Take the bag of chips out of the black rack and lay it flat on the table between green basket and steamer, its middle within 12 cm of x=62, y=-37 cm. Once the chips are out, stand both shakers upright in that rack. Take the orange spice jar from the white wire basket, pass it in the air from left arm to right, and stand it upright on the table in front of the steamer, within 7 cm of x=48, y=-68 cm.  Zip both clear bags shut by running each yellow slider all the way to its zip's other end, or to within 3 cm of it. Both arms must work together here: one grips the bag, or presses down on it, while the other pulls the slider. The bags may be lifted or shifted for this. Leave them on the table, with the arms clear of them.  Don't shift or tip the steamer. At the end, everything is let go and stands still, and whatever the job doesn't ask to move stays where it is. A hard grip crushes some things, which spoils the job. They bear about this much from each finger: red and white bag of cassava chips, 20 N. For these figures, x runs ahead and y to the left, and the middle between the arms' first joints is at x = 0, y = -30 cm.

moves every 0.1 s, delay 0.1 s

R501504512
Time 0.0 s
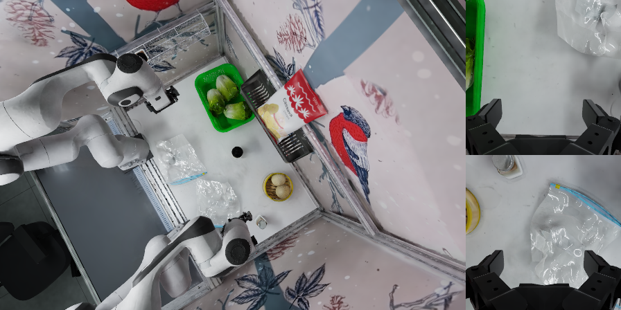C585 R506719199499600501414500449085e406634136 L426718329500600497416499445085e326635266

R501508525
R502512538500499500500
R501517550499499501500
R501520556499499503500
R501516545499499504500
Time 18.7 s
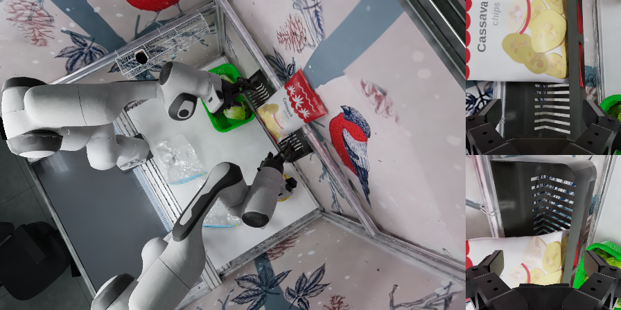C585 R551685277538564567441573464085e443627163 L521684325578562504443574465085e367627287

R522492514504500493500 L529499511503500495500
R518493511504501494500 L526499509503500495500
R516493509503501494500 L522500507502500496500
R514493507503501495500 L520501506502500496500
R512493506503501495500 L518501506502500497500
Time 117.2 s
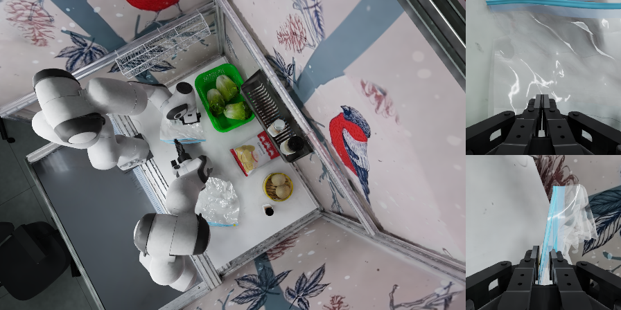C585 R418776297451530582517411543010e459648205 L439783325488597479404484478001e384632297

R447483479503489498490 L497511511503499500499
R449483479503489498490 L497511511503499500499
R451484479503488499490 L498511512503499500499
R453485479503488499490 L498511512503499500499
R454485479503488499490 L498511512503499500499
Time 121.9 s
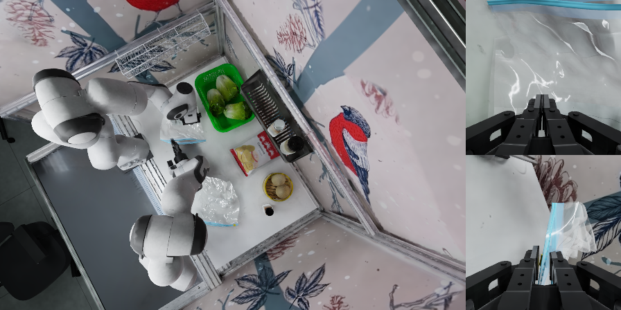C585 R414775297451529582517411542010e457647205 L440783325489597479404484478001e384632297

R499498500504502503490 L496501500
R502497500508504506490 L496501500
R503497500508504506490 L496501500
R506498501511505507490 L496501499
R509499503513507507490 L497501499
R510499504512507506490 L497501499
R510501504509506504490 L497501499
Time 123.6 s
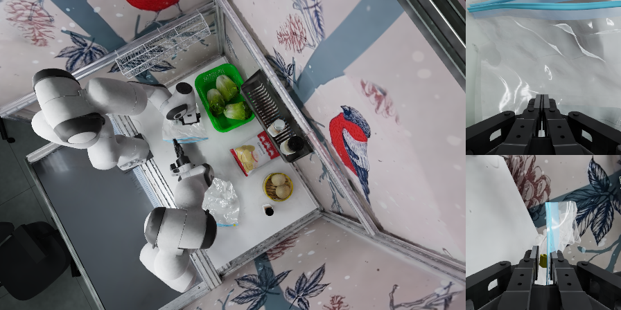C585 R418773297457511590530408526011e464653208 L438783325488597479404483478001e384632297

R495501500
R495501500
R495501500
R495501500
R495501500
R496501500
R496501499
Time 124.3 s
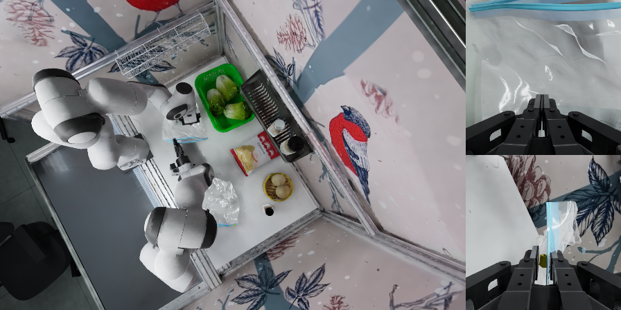C585 R417773297457511589530408526011e464653208 L438783325488597479404483478001e384632297

R497501499
R498501499
R498501499
R499501498
hold
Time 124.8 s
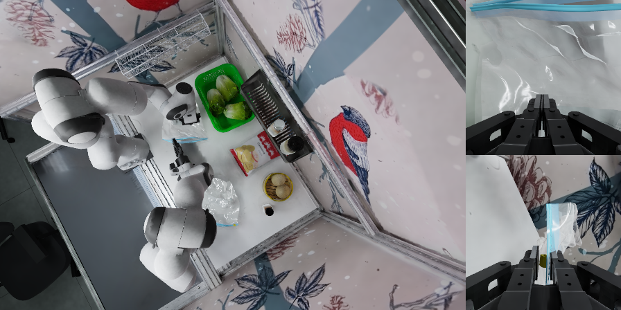C585 R417773297456511589529408526011e463653208 L438783325488597479404483478001e384632297

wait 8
L500503501
L500506501
L500508501
R501500499494502499490 L500508501
R501500499489504497490 L500508501
R501498501485506495490 L501507501
R500493503482508494490 L501506501
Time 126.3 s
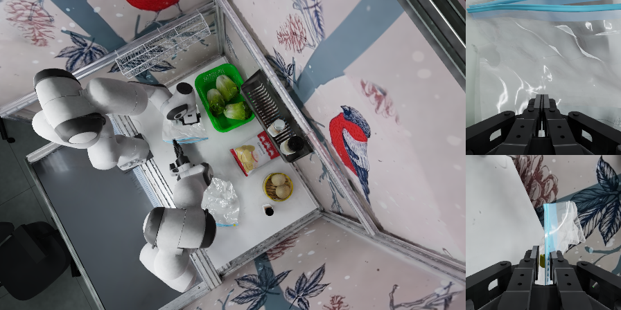C585 R417776296458519588527410533010e462651207 L439784325487597479404483478001e385632297

R499488503487507496490 L501506501
R500486503493505498490 L501505501
R501488502497504499490 L501505501
R503492502499504500491 L500506501
R504493501500504500491 L499506501
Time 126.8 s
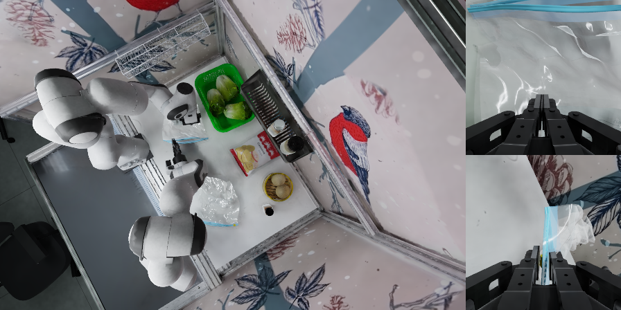C585 R416775297461531587525413542009e456646204 L439784325488597479404483478001e385632297

R504493501500504500491 L499506501
R503493501500503500491 L498506501
R503494500 L498506501
R503494500 L497506500
R502494499 L497506500
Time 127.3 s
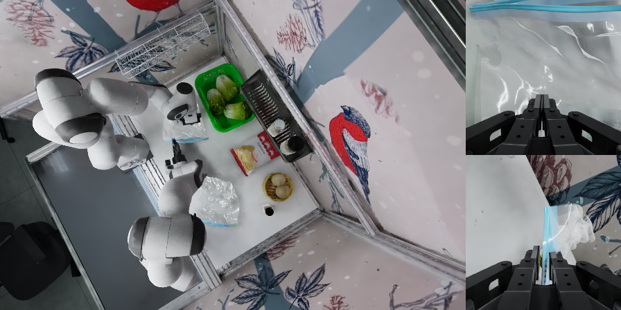C585 R416775297463531588526413542009e456646204 L440784325489597479404484478001e385632297

R502495499 L497506500
R501496499 L496506500
R501498499 L496506500
L496506500
L495506501
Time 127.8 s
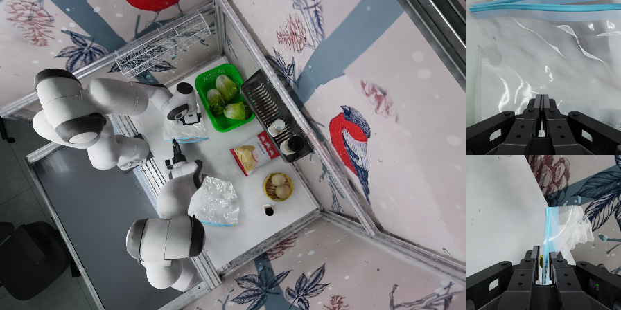C585 R417774297464531588526413542009e455645203 L440784325489597479404484478001e385632297

L495506501
R496498500 L495506501
R493497499 L495506501
R489496499 L495506501
R487495499500499500491 L495506501
R486495498 L495506501
R485496498500498500491 L495506501
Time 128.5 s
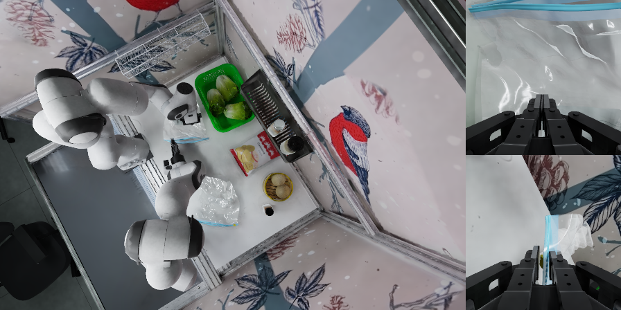C585 R414772297463531588527413542009e454644202 L440784325489597479404484478001e385632297

R485497498 L495506501
R485497499 L495506501
R485497499499498500490 L495506501
R484498499 L495506501
R486499499 L495506501
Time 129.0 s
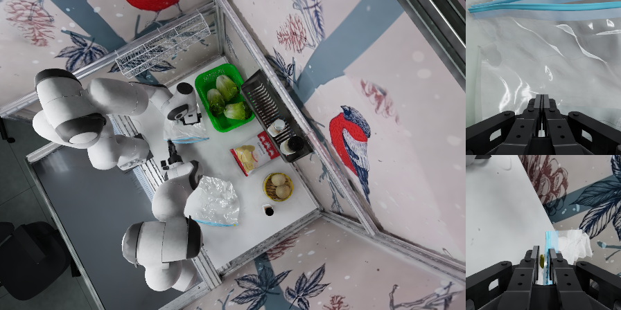C585 R411771296462530587527413542009e453643201 L440784325489597479404484478001e385632297

R486499499 L495506501
R485499499499498500490 L495506501
R485499499e498500501 L495506501
R487500499e499501501 L495506501
R490501499 L495506501
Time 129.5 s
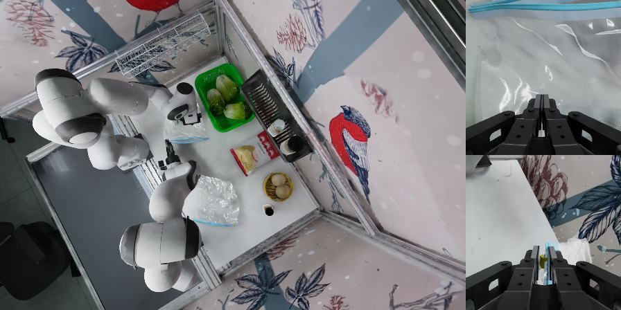C585 R407769296461530587527413542009e452643201 L440784325489597479404484478001e385632297

R494503500 L495506501
R496504500 L495506501
R497504500 L495506501
R497504500 L495506501
R498504500 L495506501
R498504500 L495506501
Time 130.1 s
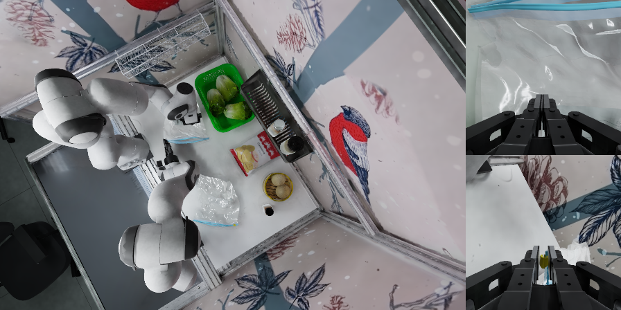C585 R406769296461530587527413542009e452643201 L440784325489597479404484478001e385632297

R499504500 L495506501
R499504501 L495506501
R499504501 L495506501
R499503501 L495506501
R500503501 L495506501
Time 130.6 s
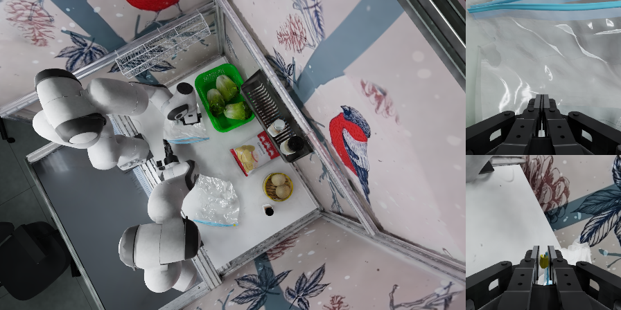C585 R406769295461531587526414543009e452643201 L440784325489597479404484478001e385632297

R500503501 L495506501
R500503501 L495506501
R500503502 L495506501
R500502502 L495506501
R500502502 L495506501
R500502502 L495506501
R500501502 L495506501
L495506501
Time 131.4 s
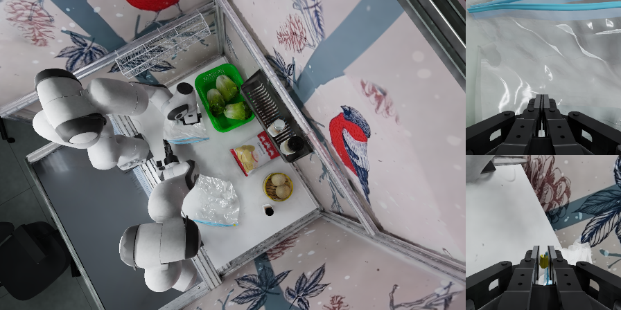C585 R406770295461531586526413543009e452643201 L440784325489597479404484478001e385632297

L495506501
L495506501
L495506501
L495506501
R501500501500500500526 L495506501
R501500500500500500526 L494506500
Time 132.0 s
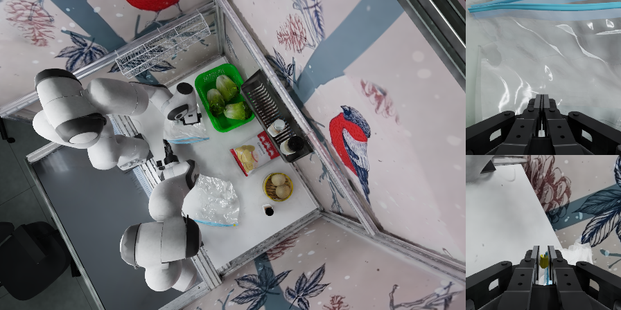C585 R406770296461531586526414543009e452643202 L440784325489597479404484478001e385632297

R501500500500500500526 L494506500
R501499500500500500518 L494506500
R501500499500500500506 L494506500
L494506500
L494506500
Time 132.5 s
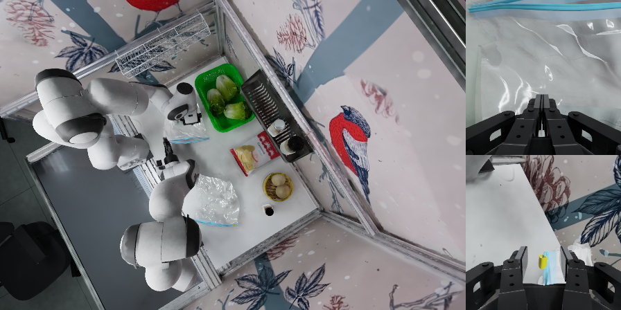C585 R406770296461531587526413543035e453643201 L440784325489597479404485478001e385632297

L494506500
L494506500
R499500498 L494506500
R499500498 L494506500
R499500498 L494506500
R510496491 L494492500
R522492484 L494478500
R533486478 L495464499
R541478473 L495450498
R543472470 L496438498
R533472474 L495441498
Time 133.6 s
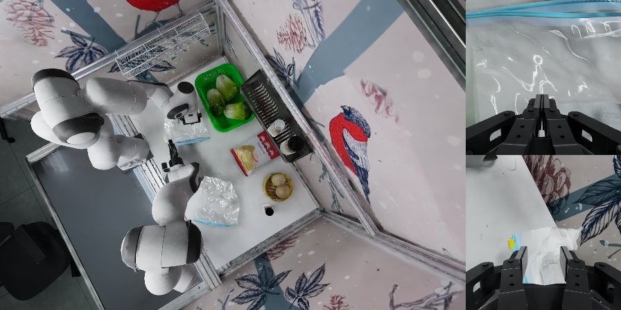C585 R416770291462532587527414544035e453641197 L441779325487597479404483480001e381631296

R530471473502497500500 L495444492501498499514
R528470472502497500500 L495449486501498500506
R532469471501497500500 L495453480501498501506
R527472474 L494460480501498501494
R529472473 L498465472502499501515
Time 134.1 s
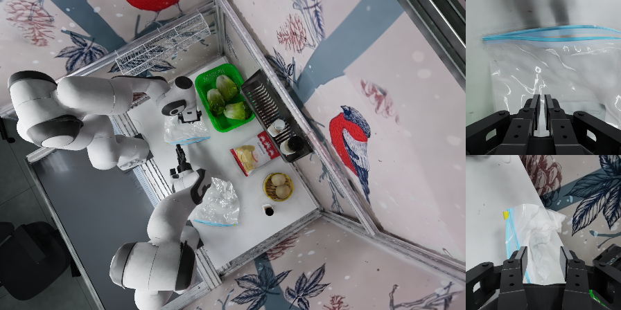C585 R429763284462532587527414543035e450634186 L443765321489597477404484479007e371628293

R529471472 L500469466502499501515
R533470470501497501500 L502471459502499501514
R528474474 L499474464
R529474472 L500474461502498501515
R529475471 L501474459501498500515
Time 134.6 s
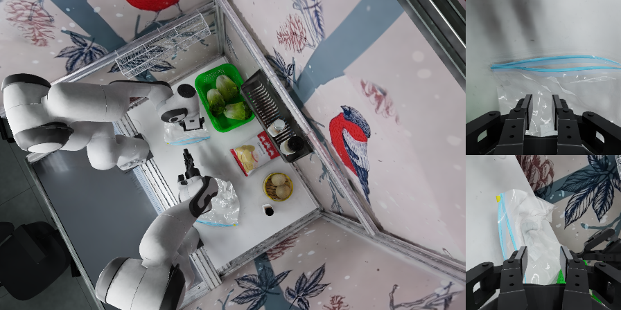C585 R441756277462531587527414543035e444630176 L448761309488597479403483480022e367627290

R531474469 L502473454500497500515
R526477473 L500474461
R527479472500497498500 L501474460500497500515
R527481471499496498500 L503473459500497500515
R531481469498495497500 L505472455500497500514
